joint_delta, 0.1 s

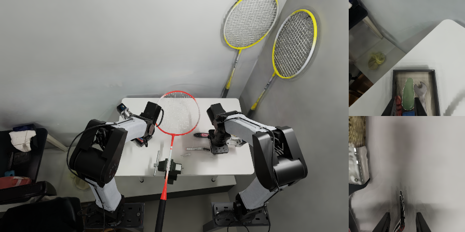R joints 15 96 52 -46 0 102, 256 -163 20, 0 0 -100, -100 -5 0, 33. L joints -22 101 51 -21 -41 -61, 356 211 46, 47 52 -71, 73 -69 -2, 25. Camera -98 39 859, 53 -3 -85, -2 -100 3

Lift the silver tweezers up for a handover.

R500514500512500496499 L498484512486496498500
